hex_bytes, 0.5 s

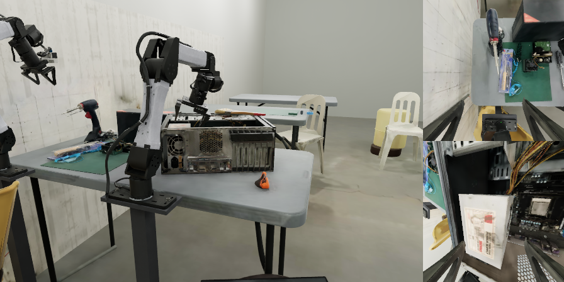R -93 213 1068, -36 92 15, 93 35 11, 92. L -724 64 1235, 17 88 45, 93 1 -37, 92. Camera 393, 0 26 97, 100 0 0

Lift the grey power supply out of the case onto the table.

81674D7304B07F378D000800800800800800800000
